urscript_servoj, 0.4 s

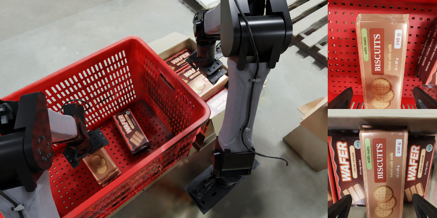R joints -32 118 71 -35 11 55, 307 -427 288, 0 -21 -98, -100 -3 1, 92. L joints -22 136 65 -12 -3 -26, 355 70 171, 15 1 -99, 6 -100 0, 92. Camera -6 2 911, 40 -30 -87, -60 -80 0
servoj([-0.5672, 2.0677, 1.2339, -0.6129, 0.1863, 0.9588]) # right
rq_move(0) # right
servoj([-0.3859, 2.3673, 1.1401, -0.2009, -0.0596, -0.4500]) # left
rq_move(0) # left

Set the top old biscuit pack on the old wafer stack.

servoj([-0.5641, 2.0694, 1.2475, -0.6353, 0.1878, 0.9591]) # right
servoj([-0.3924, 2.4031, 1.1650, -0.1975, -0.0587, -0.4566]) # left
